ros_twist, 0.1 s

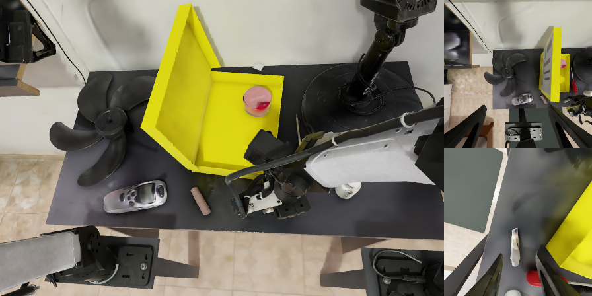R 152 -41 49, -3 17 -98, 94 35 4, 49. L 273 346 423, 50 -2 -86, -2 -100 1, 92. Camera -13 -2 715, 40 13 -91, 6 -99 -12

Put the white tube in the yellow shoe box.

right_twist: {linear: {x: -0.004, y: 0.010, z: -0.039}, angular: {x: 0.00, y: 0.00, z: 0.00}}
right_gripper: {position: 0.048}
left_twist: {linear: {x: 0.000, y: 0.000, z: 0.000}, angular: {x: 0.00, y: 0.00, z: 0.00}}
left_gripper: {position: 0.092}
